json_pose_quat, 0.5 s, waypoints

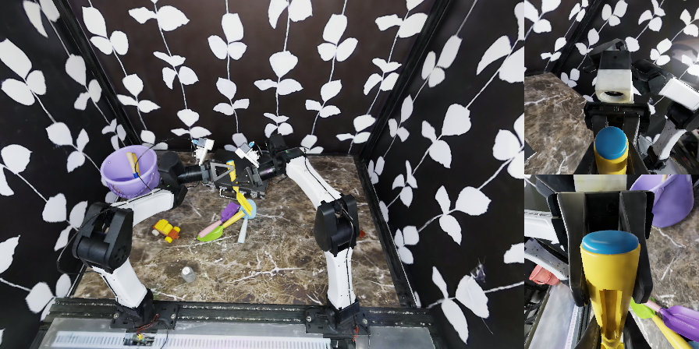R 362 33 250, -23 93 -30, 78 -1 -63, 19. L 393 51 289, 17 -98 7, -78 -9 62, 24. Camera -124 -55 875, 64 0 -77, 2 -100 2
{"right": {"position": [0.362, 0.033, 0.250], "rotation": [0.566, -0.687, -0.419, -0.178], "gripper": 0.019}, "left": {"position": [0.393, 0.051, 0.289], "rotation": [0.630, 0.636, -0.243, 0.374], "gripper": 0.024}}

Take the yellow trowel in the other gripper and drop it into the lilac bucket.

{"right": {"position": [0.363, 0.028, 0.253], "rotation": [0.567, -0.687, -0.419, -0.179], "gripper": 0.056}, "left": {"position": [0.392, 0.057, 0.289], "rotation": [0.627, 0.641, -0.238, 0.374], "gripper": 0.000}}
